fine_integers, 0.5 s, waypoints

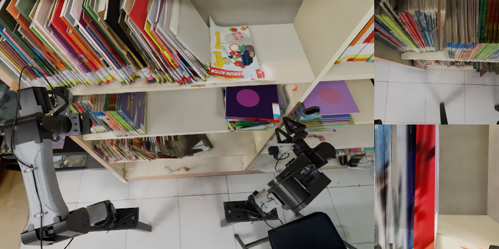R 293 -419 175, 92 39 -2, 3 0 100, 86. L 275 327 315, 51 1 -86, 2 -100 0, 92. Camera -90 -32 962, 46 -1 -89, -6 -100 -2
29309,-41944,17462,10149,15166,14876,8599,27484,32734,31544,-30278,-323,-8295,9220

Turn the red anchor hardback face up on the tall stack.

28709,-41374,16649,9319,15533,15452,8504,27486,32734,31548,-30277,-323,-8298,9220
